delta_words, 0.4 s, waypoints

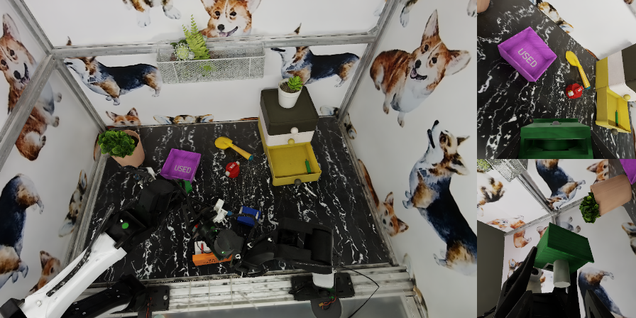R -165 737 330, -64 -16 75, -41 90 -16, 50. L -209 716 376, 10 58 81, 76 -57 31, 58. Camera 954, -1 83 56, 100 1 0

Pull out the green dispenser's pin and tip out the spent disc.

R left 19 up 3 away 22 tipright 1 open 1 L left 1 down 1 near 1 tipaway 0 close 12
